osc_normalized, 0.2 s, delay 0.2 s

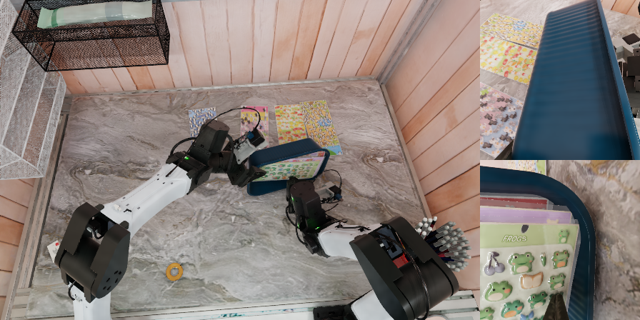R 374 -204 39, 84 1 -54, -54 -1 -84, 0. L 397 -94 123, 18 -79 -59, -94 -31 12, 64. Camera 55 -32 861, 43 -2 -90, -7 -100 -1

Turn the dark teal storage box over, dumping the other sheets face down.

[0.012, -0.012, -0.002, -0.002, 0.007, -0.009, 0.99, -0.043, -0.025, 0.006, 0.041, -0.163, -0.024, 0.36]
